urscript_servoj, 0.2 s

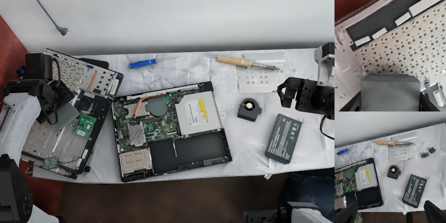R joints -6 70 83 -70 -11 7, 285 -312 288, 56 13 -82, -12 -97 -23, 95. L joints -1 99 73 -47 -8 -39, 379 327 100, 29 13 -95, 61 -79 8, 74. Camera -5 19 969, 36 -2 -93, -7 -100 0
servoj([-0.1125, 1.2143, 1.4487, -1.2296, -0.1881, 0.1276]) # right
rq_move(0) # right
servoj([-0.0163, 1.7289, 1.2686, -0.8178, -0.1314, -0.6727]) # left
rq_move(54) # left

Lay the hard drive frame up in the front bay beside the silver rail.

servoj([0.0012, 1.1006, 1.2233, -0.8930, -0.3415, 0.5625]) # right
servoj([-0.0876, 1.5278, 1.1197, -0.5806, 0.1316, -0.9476]) # left
rq_move(165) # left
